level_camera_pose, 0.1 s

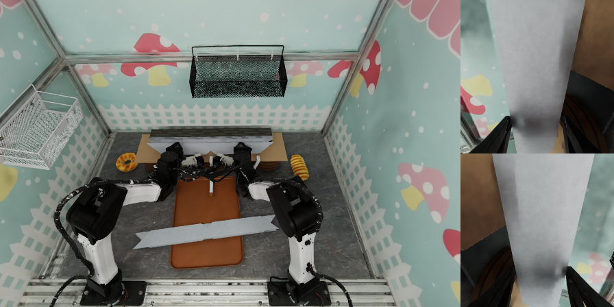R 48 760 632, -2 27 96, 0 -96 27, 59. L -219 759 627, -2 26 96, 0 96 -26, 59. Camera 894, 0 78 63, 100 0 0
R512690408498527596500404527059 L445690407498526596500596474059

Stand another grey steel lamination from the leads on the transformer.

R512687413498517598499401517054 L446687411498517599500599483054
